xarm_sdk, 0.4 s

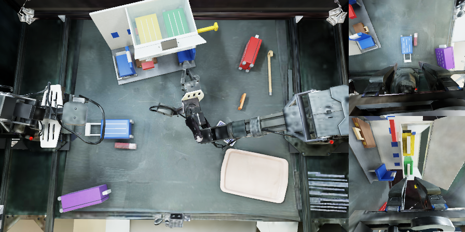R 161 -24 173, 96 26 0, 0 0 100, 20. L -17 278 205, 1 -30 -95, -100 -1 0, 62. Camera -112 0 867, 17 1 -99, 1 -100 -1
right.set_servo_cartesian([160.8, -23.9, 173.0, 89.9, 0.2, 105.3])
right.set_gripper_position(267)
left.set_servo_cartesian([-16.7, 278.5, 205.0, -179.8, -17.5, -89.4])
left.set_gripper_position(842)

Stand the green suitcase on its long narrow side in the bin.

right.set_servo_cartesian([197.9, -15.1, 171.7, 90.3, -0.2, 104.8])
right.set_gripper_position(251)
left.set_servo_cartesian([-16.7, 278.7, 204.9, -179.8, -17.6, -89.4])
